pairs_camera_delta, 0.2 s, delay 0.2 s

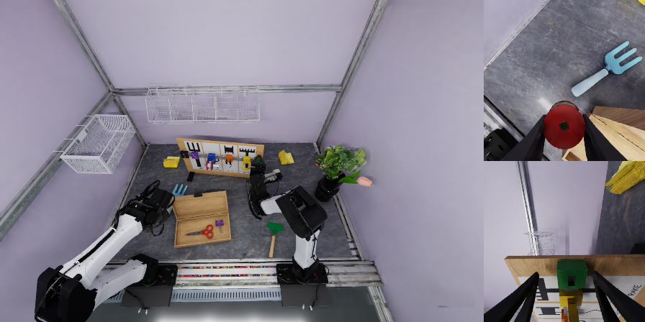R 80 4 906, 13 -78 61, -1 62 79, 75. L -372 251 809, -34 30 89, 74 -50 45, 47. Camera 886, -1 -63 -77

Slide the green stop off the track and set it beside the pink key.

R: position x=-2 y=+4 z=+6 rotation rx=-0.9 ry=+0.3 rz=-0.7 grip=-22 | L: position x=-40 y=-21 z=+36 rotation rx=+2.0 ry=+0.1 rz=+0.3 grip=-7
